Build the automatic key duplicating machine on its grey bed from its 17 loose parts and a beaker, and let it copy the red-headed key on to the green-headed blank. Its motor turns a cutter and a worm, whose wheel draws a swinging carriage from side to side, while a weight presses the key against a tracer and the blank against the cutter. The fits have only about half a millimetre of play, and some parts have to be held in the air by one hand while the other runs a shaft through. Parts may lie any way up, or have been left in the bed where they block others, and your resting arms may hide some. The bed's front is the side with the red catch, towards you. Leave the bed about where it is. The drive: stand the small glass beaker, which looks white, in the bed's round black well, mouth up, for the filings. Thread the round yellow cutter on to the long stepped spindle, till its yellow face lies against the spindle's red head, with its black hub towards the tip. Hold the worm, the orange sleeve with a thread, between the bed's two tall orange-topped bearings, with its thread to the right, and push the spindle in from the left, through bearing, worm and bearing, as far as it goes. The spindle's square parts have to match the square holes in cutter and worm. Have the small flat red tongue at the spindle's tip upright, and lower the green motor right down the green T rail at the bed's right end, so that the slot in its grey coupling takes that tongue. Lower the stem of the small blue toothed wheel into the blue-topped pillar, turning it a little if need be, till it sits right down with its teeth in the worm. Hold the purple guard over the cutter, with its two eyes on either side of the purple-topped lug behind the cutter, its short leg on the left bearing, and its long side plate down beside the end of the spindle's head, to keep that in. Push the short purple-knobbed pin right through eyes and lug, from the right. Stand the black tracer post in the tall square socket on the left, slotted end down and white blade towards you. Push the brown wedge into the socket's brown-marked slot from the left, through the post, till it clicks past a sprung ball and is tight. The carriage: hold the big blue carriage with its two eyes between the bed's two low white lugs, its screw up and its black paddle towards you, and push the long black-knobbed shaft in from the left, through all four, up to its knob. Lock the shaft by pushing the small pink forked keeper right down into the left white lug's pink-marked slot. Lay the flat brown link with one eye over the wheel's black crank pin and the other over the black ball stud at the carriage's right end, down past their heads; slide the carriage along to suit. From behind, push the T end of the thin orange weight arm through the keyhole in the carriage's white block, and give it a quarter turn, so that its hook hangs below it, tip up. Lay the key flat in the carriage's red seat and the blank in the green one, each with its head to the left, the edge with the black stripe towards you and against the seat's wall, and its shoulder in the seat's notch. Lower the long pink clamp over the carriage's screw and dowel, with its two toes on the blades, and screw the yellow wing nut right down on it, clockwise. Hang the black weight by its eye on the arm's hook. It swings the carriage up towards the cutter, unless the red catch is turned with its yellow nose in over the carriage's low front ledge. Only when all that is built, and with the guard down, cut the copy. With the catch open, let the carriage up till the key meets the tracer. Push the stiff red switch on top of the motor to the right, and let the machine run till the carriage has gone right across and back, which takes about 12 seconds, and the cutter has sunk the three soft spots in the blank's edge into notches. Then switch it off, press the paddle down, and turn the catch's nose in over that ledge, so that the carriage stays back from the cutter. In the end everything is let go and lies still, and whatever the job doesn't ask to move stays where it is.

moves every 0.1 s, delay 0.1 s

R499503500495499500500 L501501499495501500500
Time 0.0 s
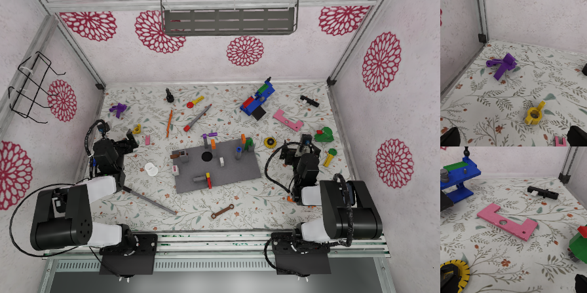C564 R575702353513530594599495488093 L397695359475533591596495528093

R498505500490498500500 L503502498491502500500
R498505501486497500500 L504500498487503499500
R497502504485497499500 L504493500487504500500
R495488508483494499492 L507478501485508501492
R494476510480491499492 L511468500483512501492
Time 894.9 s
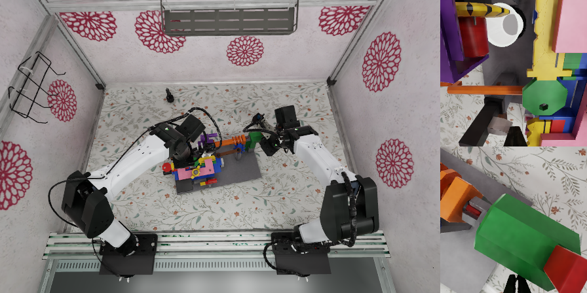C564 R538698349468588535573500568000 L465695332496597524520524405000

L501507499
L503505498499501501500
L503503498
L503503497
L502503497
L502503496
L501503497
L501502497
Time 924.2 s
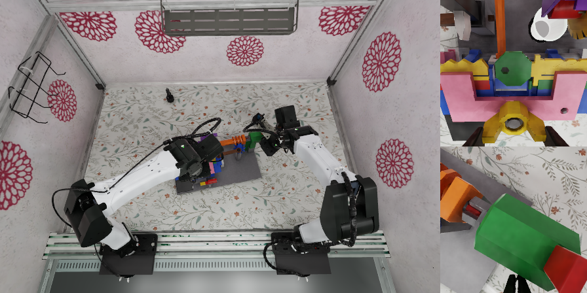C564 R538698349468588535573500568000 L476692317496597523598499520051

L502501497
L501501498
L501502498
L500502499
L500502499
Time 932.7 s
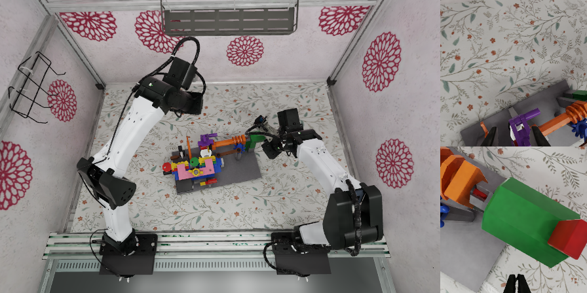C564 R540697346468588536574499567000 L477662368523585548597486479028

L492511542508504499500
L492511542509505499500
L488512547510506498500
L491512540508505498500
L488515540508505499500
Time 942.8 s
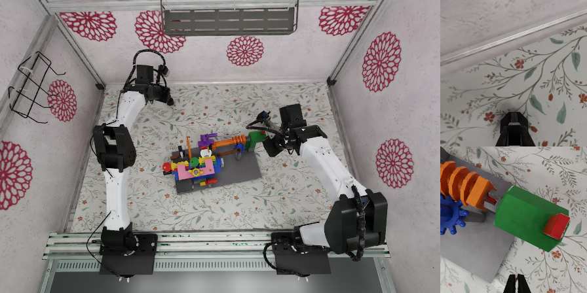C564 R539688345465587536579507561000 L437707418523577560593501463010

R482491499487513514500 L530450487509520501491
R479498498484512514500 L530451485510521501491
R477499499483513515500 L529456481510523501491
R472494505482515517500 L531460475510526501491
R470492507482516518500 L534459471510528501491
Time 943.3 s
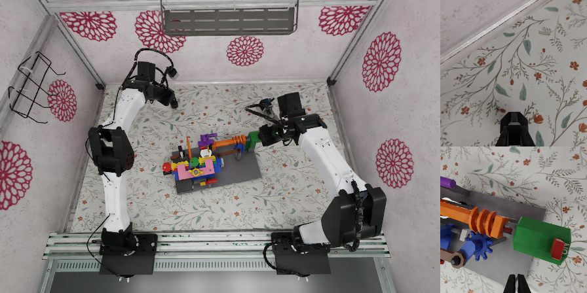C564 R533681349458584533586526544000 L446700408535579551580503440010

R477496502486512514500 L528461482511521499491
R477497501485511513500 L528460481512521498491
R476497501484512514500 L527463478512523498491
R479498503486509512500 L522467483511519498491
R478500502485510512500 L525465480512520497491
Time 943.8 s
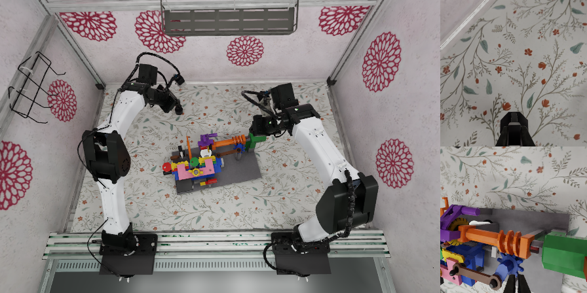C564 R525678353450581529586544525000 L454695396545579541562506422010

R476500502483511513500 L527466476512522496491
R478500501486509511500 L523468480511519496491
R477500502485509512500 L525467477512521495491
R476500502483510512500 L525469473513522495491
R478500503485508511500 L522472475512520495491
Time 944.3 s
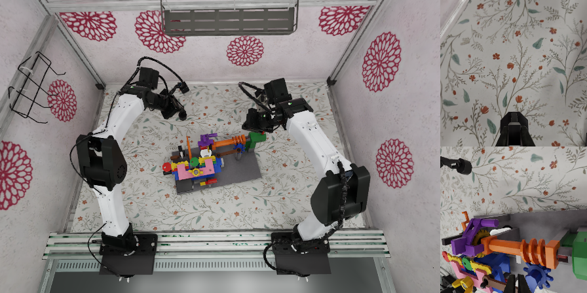C564 R518677356444579525582556507000 L459692385553578534544509411010

R476501502484509511500 L522473473513520494491
R475502500482509511500 L521475471513520493491
R478502500484508510500 L518478476512517493491
R476503501482509511500 L513483481512512493491
R474503501480510511500 L508489485512509493491
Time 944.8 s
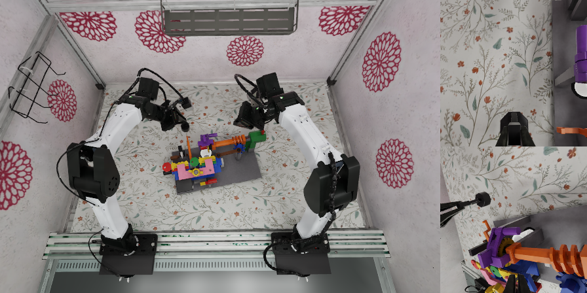C564 R511676359438576520575565488000 L463691370559576525526511404010

R470503503478511512500 L503497484509506494491
R468504502476511513500 L501499487507504494491
R468506501475512513500 L504491499508503494491
R469507501474512512500 L507484507509503494491
R468507501474512512500 L509479513509503494491
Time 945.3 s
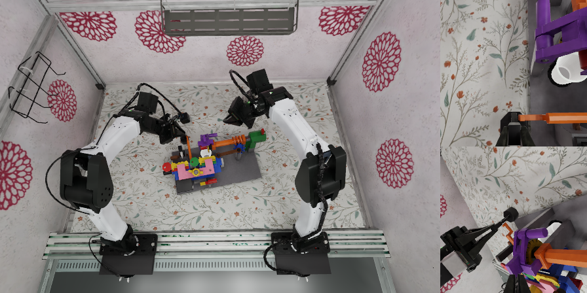C564 R501677361431572513563567462000 L461698359560577521522510403010

R468507501474511511500 L508478513509503494491
R468508500474511511500 L508479511508502494491
R468508500474510511500 L508479511508502494491
R468510499473510510500 L507480511507502494491
R468510500473510510500 L505483509506501496491
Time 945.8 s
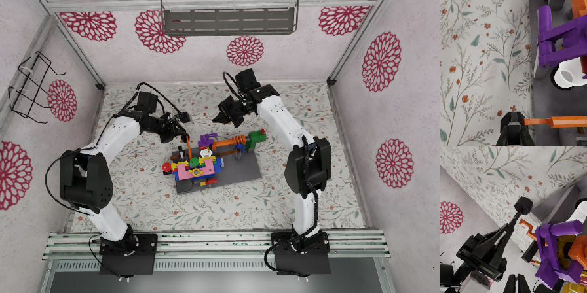C564 R491679363425566504548559435000 L463696361563575523521513403010

R468512499473509509500 L503489507504501497491
R469513498473509509500 L501494504
R477510498480506507500 L500499501
R480511497483504506500
R482510498486503505500 L498501500
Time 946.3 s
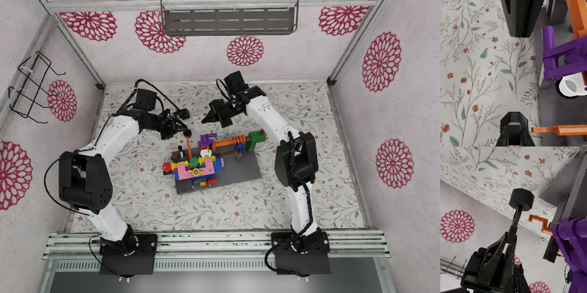C564 R481684364421561496536541416000 L464692362566571526520516403010

R482510498487502505500 L498501500
R485511497489501504500
R488511496491500503500
R491511496493500503500
R492511496494499503500
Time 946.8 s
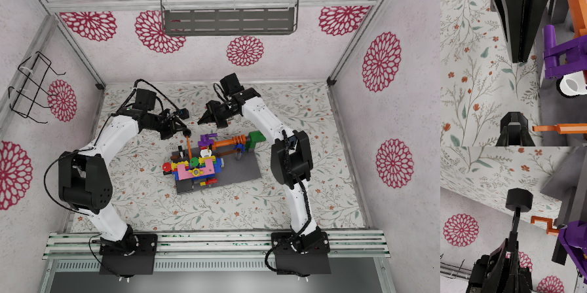C564 R478686364419558493531532411000 L464692363566571526520517403010

R492513495494499502500
R492517494494498502500
R493518493494498501500
R494517493494498501500
R495515493494498501500
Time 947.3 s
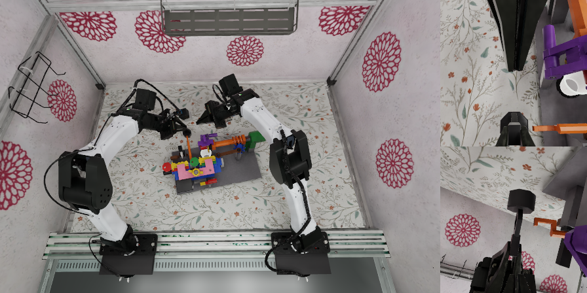C564 R476687365418557493530531410000 L464692363566571526520517403010

R496513493495498501500
R496513493495498501500
R496512493495498501500
R496512493495498501500
R497512493495498501500
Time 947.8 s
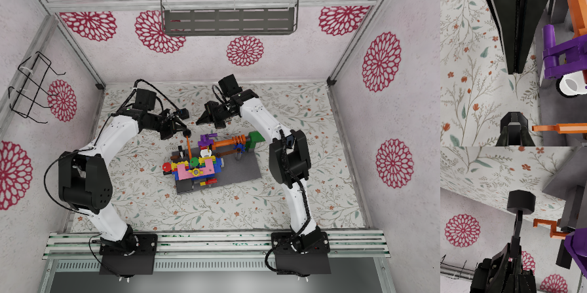C564 R476688364418557492530530409000 L464692363566571526520516403010

R498510494496499500500
R500505497
hold
hold
hold
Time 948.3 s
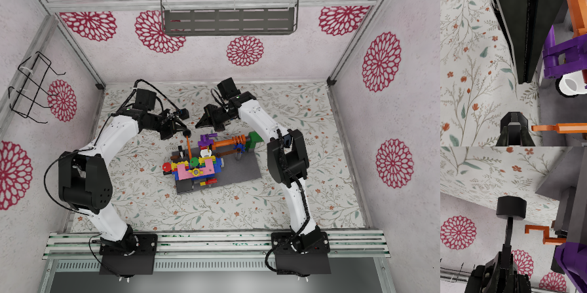C564 R475691363418556489531527409000 L464692362565571525520516403010

L502502498
L503503495499500501491
L504503493
L502504491
L502506489498500502491
L502508489497500502491
L502509491497500502491
L501510492497500502491
L500510492497500502491
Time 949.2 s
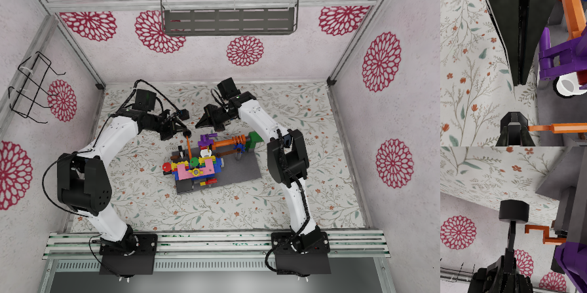C564 R475691363418556489531527409000 L464691361566571525519517403010

L500510492497500502491
L501510492497500502491
L500508494
L500504497
hold
hold
